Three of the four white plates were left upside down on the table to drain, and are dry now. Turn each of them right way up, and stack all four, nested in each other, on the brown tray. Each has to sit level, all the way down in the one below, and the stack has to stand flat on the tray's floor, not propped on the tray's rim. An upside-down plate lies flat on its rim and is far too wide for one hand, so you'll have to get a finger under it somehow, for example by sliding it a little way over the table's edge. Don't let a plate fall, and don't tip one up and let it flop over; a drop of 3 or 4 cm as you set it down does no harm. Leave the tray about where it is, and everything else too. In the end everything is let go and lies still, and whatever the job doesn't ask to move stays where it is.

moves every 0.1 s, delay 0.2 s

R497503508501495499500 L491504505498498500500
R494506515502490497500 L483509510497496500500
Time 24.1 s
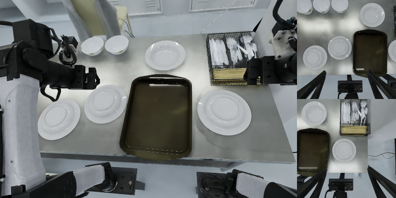C559 R570597318504589546599501490092 L438603326503588547600502490092

R487513533506478493493 L463519520494493501500
R479521545507467490493 L446525527493491501500
R470528552508459487484 L432531532493491501492
R465531554509455485487 L427530533494492501492
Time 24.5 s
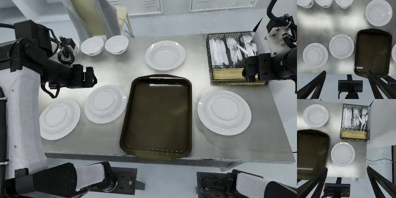C559 R570598323505586551600497496089 L434606328501590543600501495092

R461532553511453484481 L425528532497493501490
R460533551513452483487 L425527531499494502493
R458536548514452482481 L425530527500494502491
R457537546515452481487 L425531526501495502494
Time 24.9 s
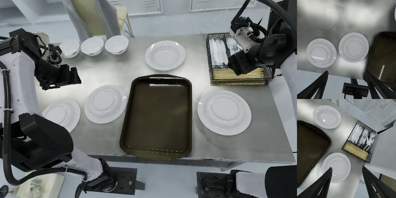C559 R562607346493578562589476539064 L408622340496596529599500512080

R455539544517453480482 L424534523502495502491
R454540542519454480487 L423535522503495502494
R453543538520455480486 L426536519504496502493
R453545535521455480491 L429535518505496503495
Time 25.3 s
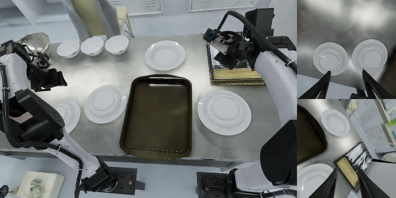C559 R552618364479568570557450566039 L383637348493597525598501522069

R454548532523457479495 L445526514505498503500
R454550529525457479500 L459516511505499503500
R457555523524460480500 L476502510505501503500
R459558520525462482500 L485493510506502503500
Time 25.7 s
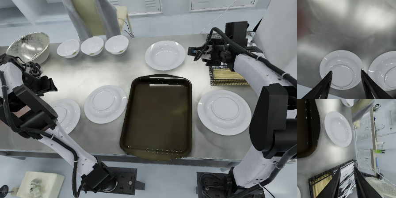C559 R542632380463556574514425564028 L363652352491597524596502529063

R466557513519469486500 L491491509505502502500
R471555506513476489500 L492492508505502502500
R478538501508484494500 L492493507505502502500
R483523500505489498500 L493494507504502502500
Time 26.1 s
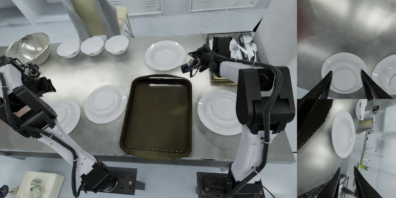C559 R533650390448548571480412544028 L360653353490596525596503530063

R487511498502493500500 L494494505503501501500
R490507497501495500500 L496496503
R491504498501496501500
R491504498500496501500
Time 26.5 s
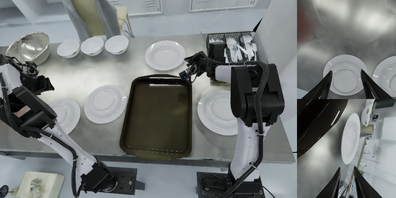C559 R531658391445547569473412538028 L359652355488595529596503528063

R491505497500497501500
R491505497499497501500
R493504497499497501500
R496503498
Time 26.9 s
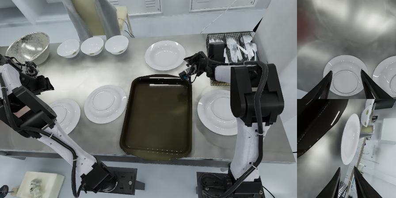C559 R530657391444546569472411536028 L358652355489595529596503528063

R499502499
hold
hold
hold
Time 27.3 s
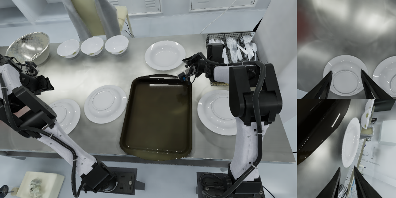C559 R528659390442546567472411536028 L358652355489595529596503528063

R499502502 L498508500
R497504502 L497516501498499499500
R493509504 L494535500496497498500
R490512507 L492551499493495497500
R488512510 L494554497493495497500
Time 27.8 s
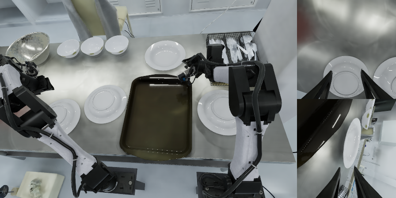C559 R528660390441546566472411537028 L357654356489595529596503528063

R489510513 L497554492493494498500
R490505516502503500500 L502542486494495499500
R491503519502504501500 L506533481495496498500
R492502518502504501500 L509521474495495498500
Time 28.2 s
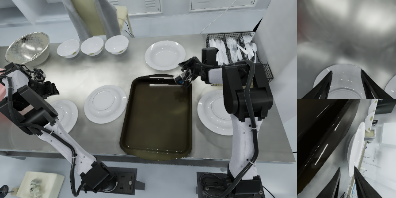C559 R523666391440547565471412537028 L355668358489596527595503530063

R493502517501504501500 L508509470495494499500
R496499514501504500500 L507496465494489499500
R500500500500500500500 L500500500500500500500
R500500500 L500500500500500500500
